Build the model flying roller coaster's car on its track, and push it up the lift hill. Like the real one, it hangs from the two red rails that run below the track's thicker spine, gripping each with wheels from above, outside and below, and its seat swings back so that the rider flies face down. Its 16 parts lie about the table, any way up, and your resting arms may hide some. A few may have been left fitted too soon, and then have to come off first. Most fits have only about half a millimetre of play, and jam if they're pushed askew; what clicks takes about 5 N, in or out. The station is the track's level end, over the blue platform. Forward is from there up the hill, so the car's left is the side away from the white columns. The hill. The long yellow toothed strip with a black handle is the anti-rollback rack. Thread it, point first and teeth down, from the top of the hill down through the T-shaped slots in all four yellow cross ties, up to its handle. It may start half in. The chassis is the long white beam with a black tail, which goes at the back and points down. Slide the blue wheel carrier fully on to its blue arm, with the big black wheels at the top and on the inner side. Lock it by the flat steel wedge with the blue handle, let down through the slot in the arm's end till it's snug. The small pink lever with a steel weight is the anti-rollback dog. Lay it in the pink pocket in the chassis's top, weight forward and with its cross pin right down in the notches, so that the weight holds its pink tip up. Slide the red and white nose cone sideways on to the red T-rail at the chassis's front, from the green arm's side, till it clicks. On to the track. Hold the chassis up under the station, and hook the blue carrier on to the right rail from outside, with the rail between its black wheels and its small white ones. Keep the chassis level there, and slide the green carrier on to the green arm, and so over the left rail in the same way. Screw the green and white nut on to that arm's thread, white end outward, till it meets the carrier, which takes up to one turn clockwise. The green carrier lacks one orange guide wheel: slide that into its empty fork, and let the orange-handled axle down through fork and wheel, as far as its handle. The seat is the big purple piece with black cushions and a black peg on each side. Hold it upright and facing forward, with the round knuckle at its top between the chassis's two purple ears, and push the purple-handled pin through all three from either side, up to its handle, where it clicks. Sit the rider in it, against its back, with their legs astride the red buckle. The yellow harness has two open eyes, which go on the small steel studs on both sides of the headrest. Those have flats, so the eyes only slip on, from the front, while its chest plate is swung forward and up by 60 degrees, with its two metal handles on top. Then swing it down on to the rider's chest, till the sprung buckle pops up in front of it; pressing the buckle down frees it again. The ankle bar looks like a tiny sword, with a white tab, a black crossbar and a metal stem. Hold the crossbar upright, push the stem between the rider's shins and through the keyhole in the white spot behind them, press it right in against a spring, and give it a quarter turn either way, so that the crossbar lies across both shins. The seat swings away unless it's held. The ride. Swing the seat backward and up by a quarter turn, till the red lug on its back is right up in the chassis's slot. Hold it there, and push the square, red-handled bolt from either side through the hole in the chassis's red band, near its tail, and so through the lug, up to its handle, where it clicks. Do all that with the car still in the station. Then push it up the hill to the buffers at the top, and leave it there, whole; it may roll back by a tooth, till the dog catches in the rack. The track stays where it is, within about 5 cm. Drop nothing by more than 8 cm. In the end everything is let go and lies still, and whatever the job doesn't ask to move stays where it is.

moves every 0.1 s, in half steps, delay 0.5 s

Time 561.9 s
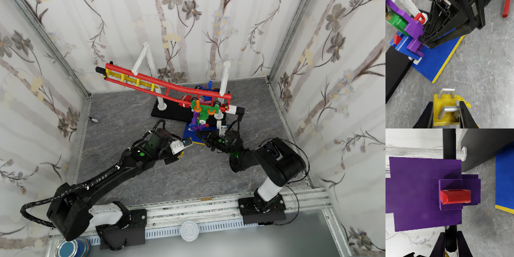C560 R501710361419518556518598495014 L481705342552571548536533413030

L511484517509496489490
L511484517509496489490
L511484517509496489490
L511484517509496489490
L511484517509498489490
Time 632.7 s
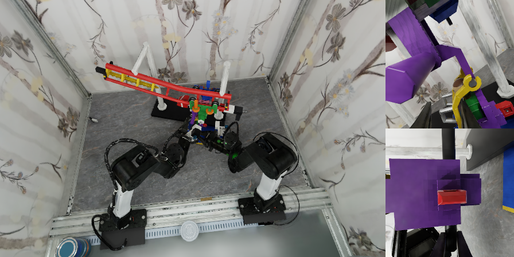C560 R498710361417511555511599496014 L494696372531484594582554482032

L473502467490496501500
L466500471490492499500
L461498489487496487493
L456496502482498474493
L453496512477500464489
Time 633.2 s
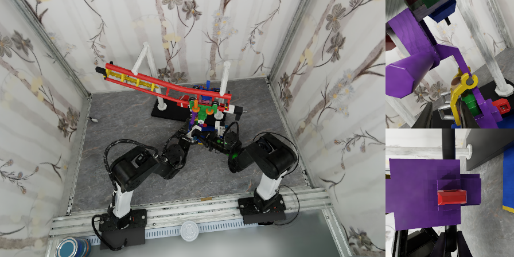C560 R498710361417511555511599496014 L494696369533486593582554479032

L452496516474504458492
L452498520472504455489
L456502518472506455493
L458506516472508455492
L459506514472510455495
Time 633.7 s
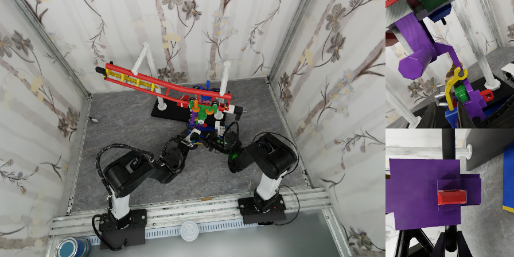C560 R498710361417511555511599496014 L493696366535491593585545473022

L459504514472510455491
L461502513472510455494
L471500513477508464500
L479500516482504472500
L484500519489500483500
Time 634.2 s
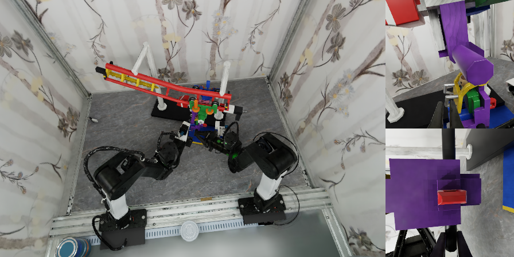C560 R498710361417511555511599496014 L489696369538496592591516463005

L488492523495498490500
L488490527499496494500
L488496527500494496500
L486504527498494500500
L486506527498492500500
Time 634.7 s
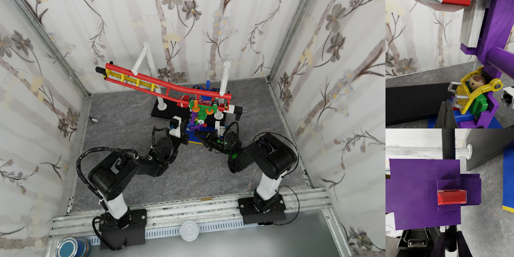C560 R498710361417511555511599496014 L487697372544501590590492456000

L484502525498492500500
L482502519500494500500
L481504514500494502500
L479504512500494502500
L479504512500494502500
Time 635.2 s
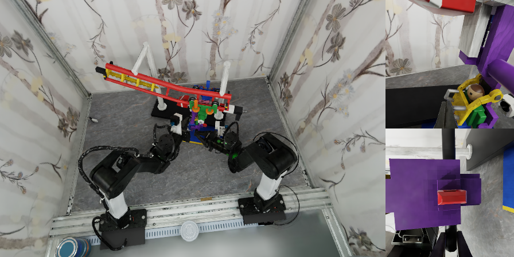C560 R499710362417511555511599496014 L489696375545500589589489456000

L479504512500494502500
L479504512500494502500
L479504512500494500500
L481504510
L487502507
L492500503
L492498503
L490498503
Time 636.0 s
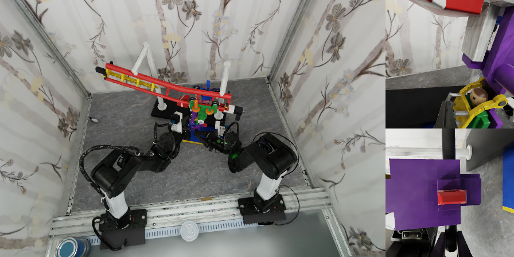C560 R499710362418511556511599496014 L489696376544500590589489456000

L492496503
L490496503
L492496503
L492496503
L490496503
L492496503
L490496503
L490496503
L490496503
L492496503
L492496503
L492496503
L492496503
L492496503
L492496501
L494496501
L496496500
L496496500
L500498498
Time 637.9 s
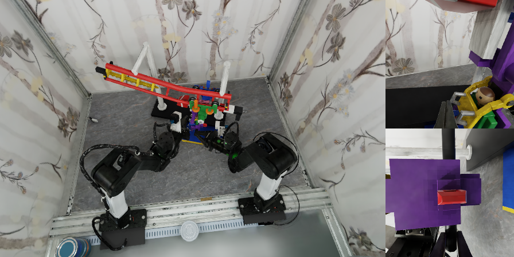C560 R499710362418511556511599496014 L488696377543501590590489457000

L502500496502496500500
L506502497
L510504495
L510502495
L515498493504498498500
L517496491506498497500
L517496493506498497500
L517496493506498497500
L516492495506498497500
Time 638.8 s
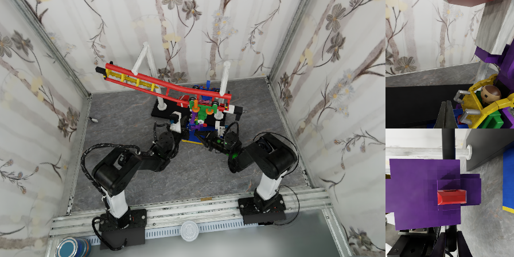C560 R499710362418511556511599496014 L487698377541502591591490459000

L516490495506498497500
L517492493
L519494494
L521494492
L519494492
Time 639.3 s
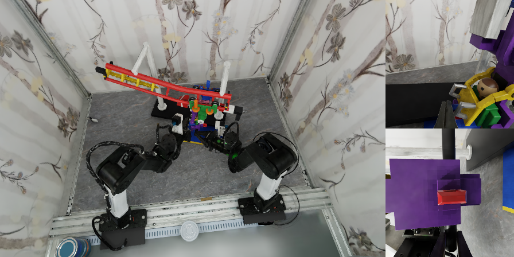C560 R499710362418511556511599496014 L490700377541502591591490459000

L519490490
L519490490
L519490490
L519490490
L519490490
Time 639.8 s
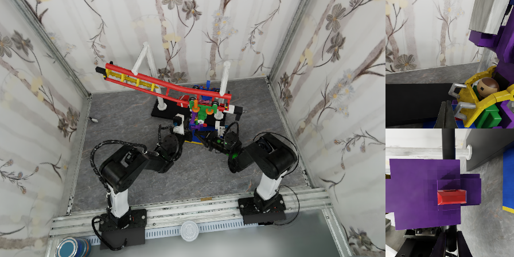C560 R499710362418511556511599496014 L490701377539501592592489462000

L519490492
L517490491
L517490491502506500500
L517490491502506500500
L517490491502506500500
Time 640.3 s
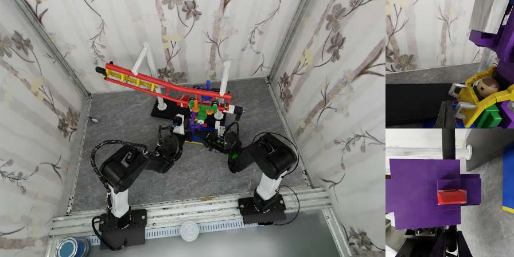C560 R499710362418511556511599496014 L490701377538501593592489462000

L517490491502506500500
L517490491502506500500
L517490491502506500500
L517492491502506500500
L517492491502508500500
L517492491502508500500
L517492491502508500500
L517492491502508500500
L517492491502508500500
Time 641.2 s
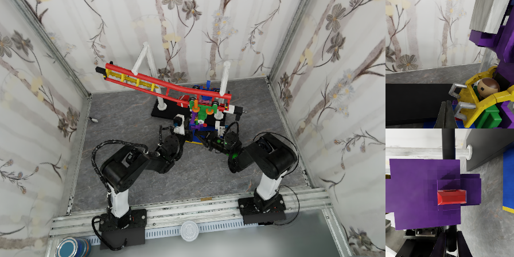C560 R499710362418511556511599496014 L490701377537500593592489464000

L517492491502508500500
L517492491502508500500
L515492493502506500500
L515492493502506498500
L513492493502506498500
L513492493502506498500
L515496493502506498500
L517498493502506498500
L519500494502506498500
L521502492502506498500
L521504492502506498500
L517502493502504496500
L512504497
L514508497
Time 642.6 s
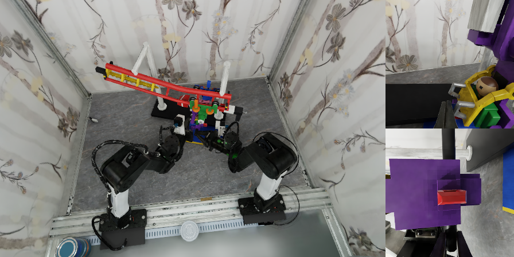C560 R499710362418511556511599496014 L490701377537501593592490463000

L514510495
L516514495
L515514493
R498500496 L515512493
R496500496 L515514493498506502500
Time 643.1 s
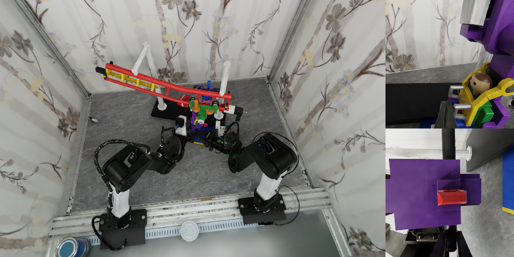C560 R499710362418511556511599496014 L492702376538500593592490462000

R496500496 L515514493498506502500
R496500496 L515512493498506502500
R496500496 L515512493498506502500
R496498496 L515514493498506502500
R496500496 L515514493498506500500
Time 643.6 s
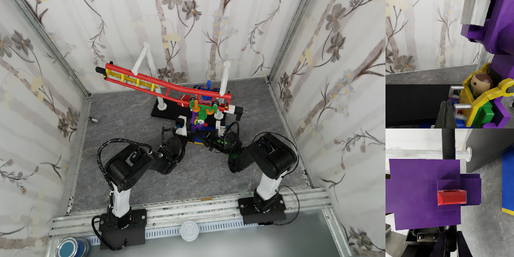C560 R499710362418511557511599497014 L492702376537498593592490463000

R498500496 L515514493498506500500
R498500496 L515512493498506500500
R496500496 L515512493498506502500
R498500496 L515512493498506502500
R498498496 L505504494498504500500
R496500496 L494496497
R496500496 L484488499500502500500
R498500496 L476480500500500498500
R498500496 L461478485
R498500496 L446478469
R498500498 L429482462500496498514
L417490467498488498505
L396504493492472497505
L382516514488460495500
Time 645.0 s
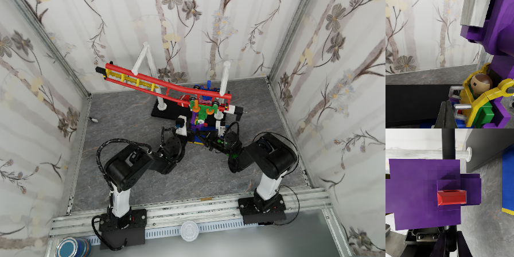C560 R499710362418511556511599497014 L492701376538498593592490462000

L381522528486456495505
L369534533480448496505
L363540532476446498505
L369538529476448498500
L363542526476444498506
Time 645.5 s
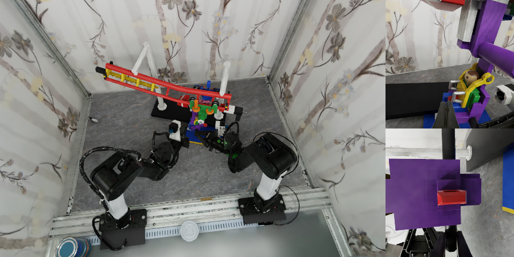C560 R499710362418511556511599497014 L485697368540497591591489460005

L359548524474444498506
L366548520476446498500
L362544520476444498506
L360540518476444498505
L368534515478446498500
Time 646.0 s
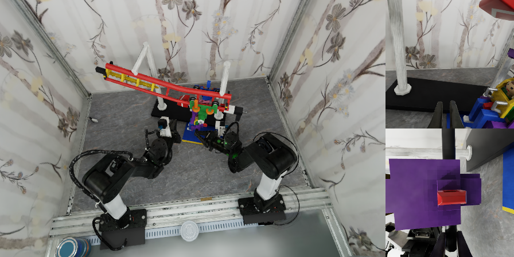C560 R499710362418511556511599497014 L471698374522503598597484479012

L366528516480444496506
L366526516480444496506
L370526513482446498500
L365526510480444498505
L363528508480442498505
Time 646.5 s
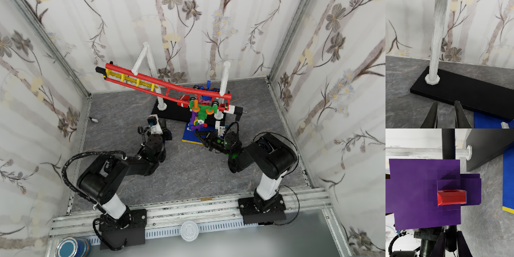C560 R499710362418511556511599496014 L454704378500515599598483503020

L371526505482446498500
L367528502480444500506
L363538500478444500506
L372540497478446502500
L366546496476444502500
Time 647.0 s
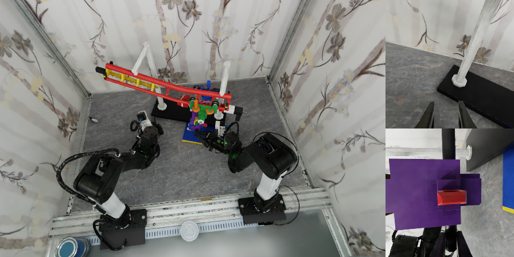C560 R499710362418511556511599496014 L439707383480524595595481525030

L364552492474442504500
L370546491476446504500
L367544486474444504500
L367544482474442504500
L373540481476446504500
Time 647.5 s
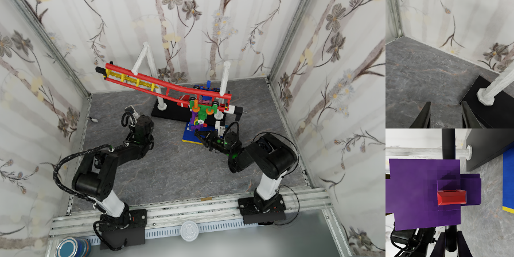C560 R499710362418511556511599496014 L424707388462532587587481545035

L369544478474444504500
L366546474471442506500
L374542475473446506500
L370542471471444506500
L369542464471444506500
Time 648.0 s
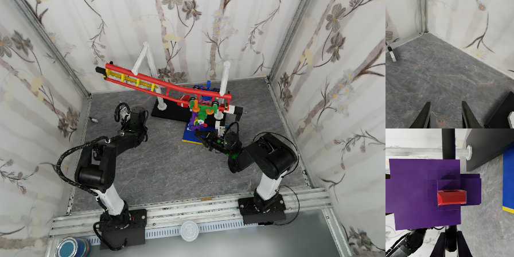C560 R499710362418511556511599496014 L408710394446541573575483564035

L377538465471446508500
L373540461471446508500
L377542457469448509500
L392538454473454510500
L406544450475462512500
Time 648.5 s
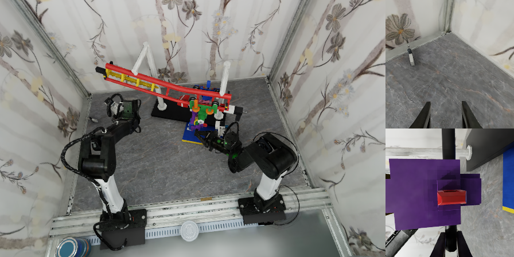C560 R499710362418511556511599496014 L393714398434549556559488580035

L418548449479470512500
L432538452483476513500
L432534456487478513500
L431530462489480513500
L431532464489480513500
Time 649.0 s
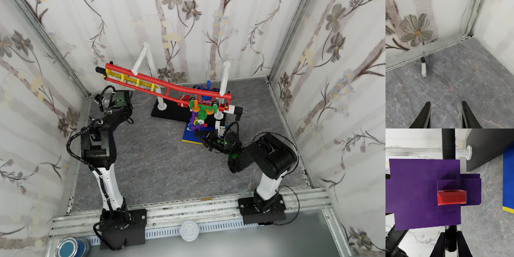C560 R499710362418511556511599496014 L380718401427555541545493589035

L435534462487480513500
L439532463487482513500
L441528465489482511500
L439526467491482511500
L439530465489482511500
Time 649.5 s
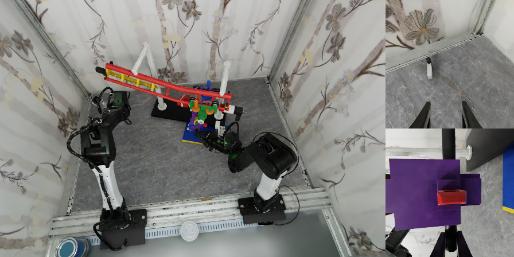C560 R499710362418511556511599496014 L376722401426556537541495591035

L439532465489482511500
L443526465489484511500
L447522465489484511500
L451518464489484509500
L453520462489484509500
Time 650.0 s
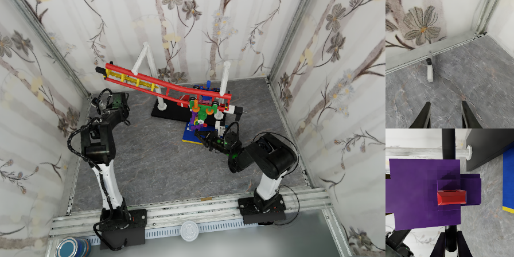C560 R499710362418511556511599496014 L373725401425555536541496591035

L453520462489484509500
L453520460489484509500
L453520460487484509500
L454522458487482509500
L454522458487482509500
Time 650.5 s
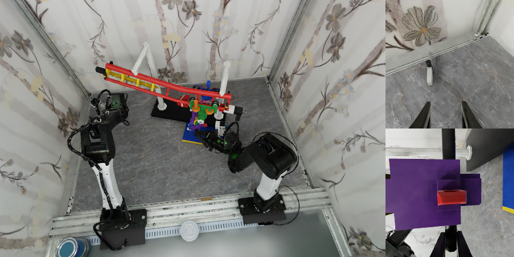C560 R499710362418511556511599496014 L372726402424555536541496591035

L454522458487482509500
L454522458487482509500
L454522458487482509500
L454522458487482509500
L457518460487484509500
L469512467489488509500
L484504477493492507500
L495502484495494506500
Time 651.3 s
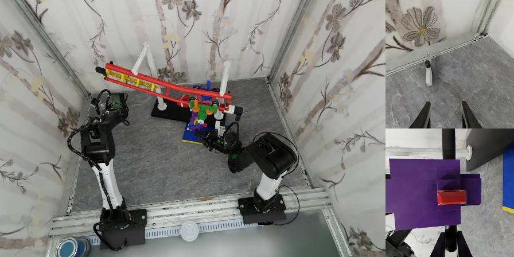C560 R499710362418511556511599496014 L371726402424555536541496591035

L497502486495496506500
L497504486496496504500
L497504486496496504500
L497504486496496504500
L497504486496496504500
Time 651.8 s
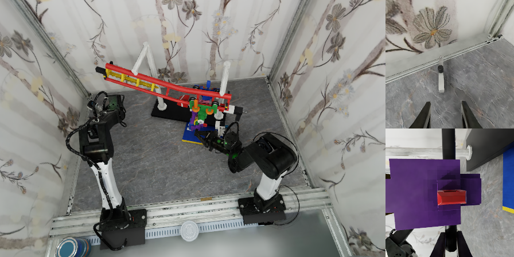C560 R499710362418511556511599496014 L366728399422554530536500593035

L497504486496496504500
L497504486496496504500
L499504488
L501502492
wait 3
L492510501500498500496
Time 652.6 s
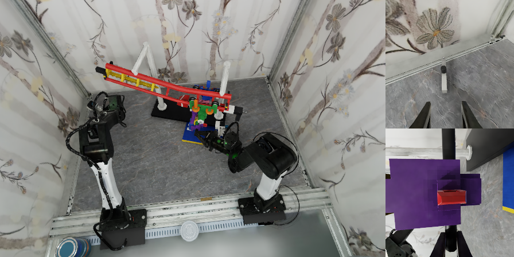C560 R499710362418511556511599496014 L366729397420554528535502594035

L482518504500496500500
L471524508500492500495
L463524513502492500500
L469504515506492501500
L473494516508494503500
L476490518508496503500
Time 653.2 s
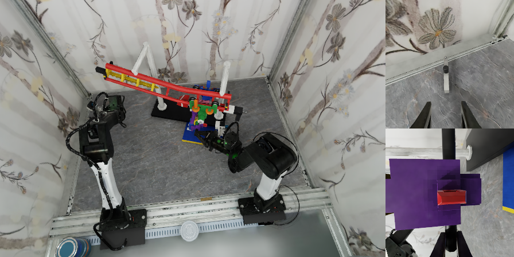C560 R499710362418511556511599496014 L365730397420554527534503594032

L480492518508498503500
L478496518506498501500
L476494518506498501500
L478492520508500503500
L478494518508500503500
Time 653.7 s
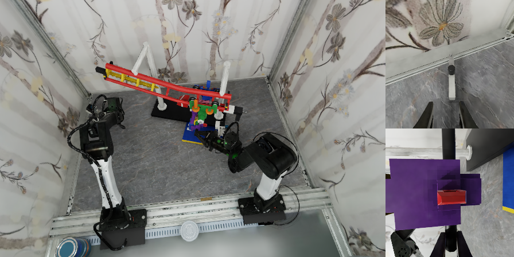C560 R499710362418511556511599496014 L361735397419554523530505595030

L480496520506502501500
L480496520506502501500
L484492521506502501500
L488488521508502501500
L492484523508504501500
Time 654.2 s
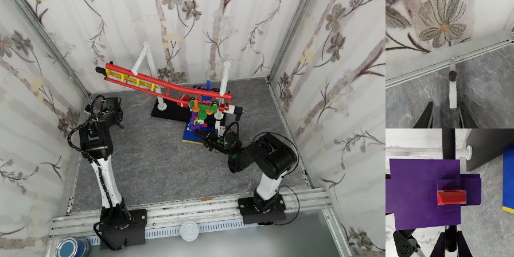C560 R499710362418511556511599496014 L358737397419554521528505596030

L494484522508504501500
L494486522508504501500
L494486522506504501500
L494486520506504501500
L494488520506504501500
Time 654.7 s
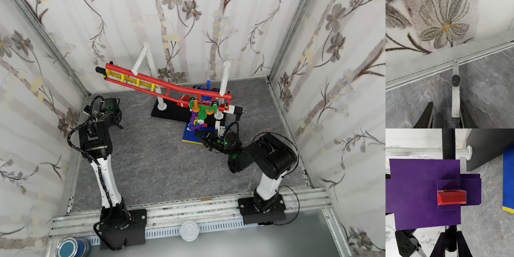C560 R499710362418511556511599496014 L356738397418554520528505596030

L494488520506502501500
L494488520506502501500
L494488520506502501500
L494488518506502501500
L494488518506502501500
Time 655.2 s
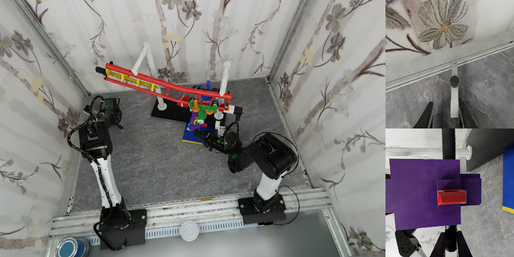C560 R499710362418511556511599496014 L356738397418554521528505596030

L495488516506502501500
L495488516506502501500
L495488516506502501500
L494488518506502501500
L494488518506502501500
L495488516506502501500
L497490514
L497492514
L497492514
L497492514
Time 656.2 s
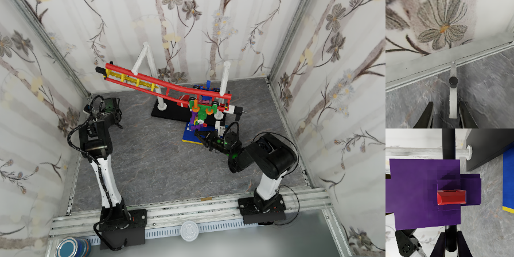C560 R499710362418511556511599496014 L356738398418553521528505596030

L497492514
L497492514
L497492512
L497494508
L498498504
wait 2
L498502504500502498489
L495504506500502498489
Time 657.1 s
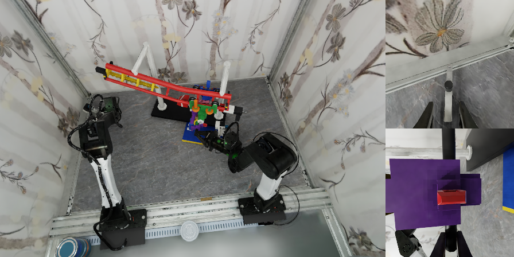C560 R499710362418511556511599496014 L356736399418552523528503596030

L497504506500502498494
L499504506
L502504504
L502502504
L502502502
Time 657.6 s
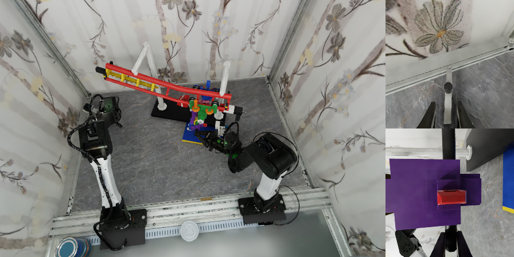C560 R499710362418511556511599496014 L355736399418552523528503596022

L502504502
L502504502
L502504502
L502504502
L502504502
L502504502
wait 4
L500498500500500500480
L500498500500500500480
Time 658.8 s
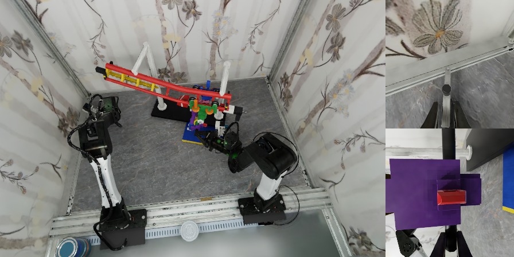C560 R499710362418511556511599496014 L355737400418553523529503596019

L500498500500500500492
L500498500500500500492
L500498500500500500492
hold
hold
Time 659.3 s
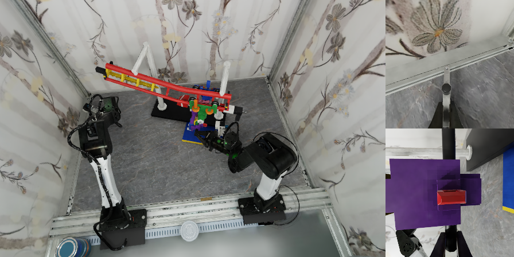C560 R499710362418511556511599496014 L355737400419553523529503596008

L504482498
L510464495
L515448493
L519430494
L517432493
L512434499506498503492
L512444501508498503492
L512456501508498503492
L512460499506498503492
L512458499508498503492
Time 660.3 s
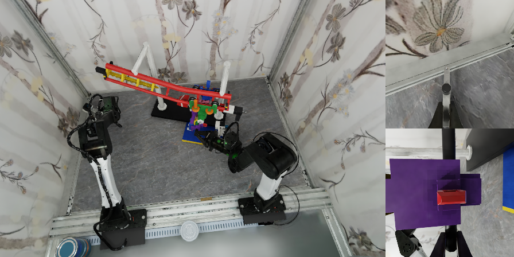C560 R499710362418511556511599496014 L355735399419555521529506595008

L512458499508500503492
L512458501508500503492
L512458501508500503492
L512458501508500503492
L512458501508500503492
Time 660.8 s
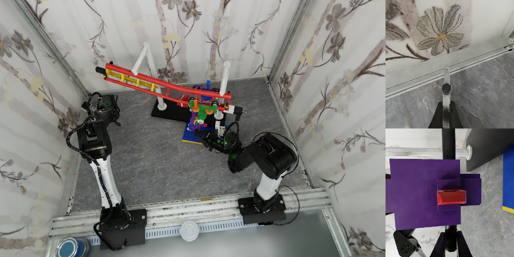C560 R499710362418511556511599496014 L355734399419555521529505596008

L512458501508500503492
L510464499506500503492
L508480497
L503502492
L499516488494496499492
L499516488494496499492
L499516490494498499492
L499514492
L499514492
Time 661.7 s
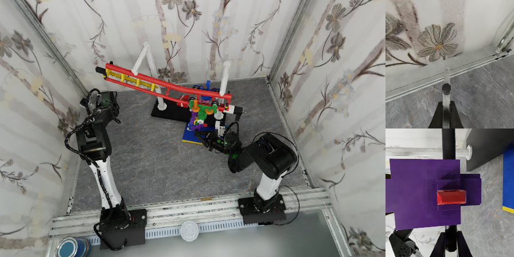C560 R499710362418511556511599496014 L357726400419552525530500595008

L499514492
L499514492
L499514492
L499514492
L499514492
L517496485496514502492
L538480477496528502492
L554462481500542502492
L562438507510552501492
L564434524516558499492
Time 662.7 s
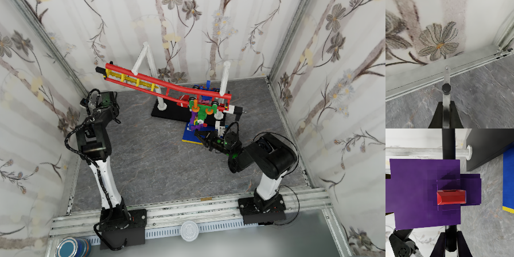C560 R499710362418511556511599496014 L357727400419553525530501596008

L564446526514560499492
L566462524512562499492
L568466524510562499492
L572466524510564501492
L574460525512564501492
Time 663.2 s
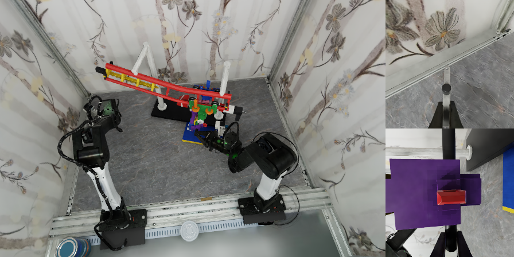C560 R499710362418511556511599496014 L365724391425555537548506588008

L576460523512564501492
L576460523512564499492
L578464521512564499492
L579466519512566499492
L579468517512566501492
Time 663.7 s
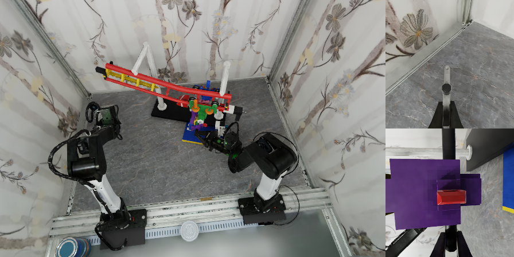C560 R499710362418511556511599496014 L376722388442557558573505568008

L579468515512566501492
L579466513514564501492
L579466511514564499492
L580466509514564499492
L578466507512564499492
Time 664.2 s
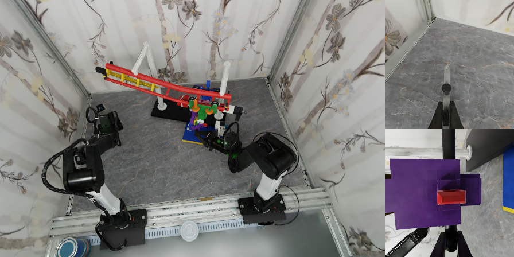C560 R499710362418511556511599496014 L388719387463557573590503543008

L576468505512564499492
L574472501512564499492
L575480495508564499492
L575484491508566499492
L577484489506566499492
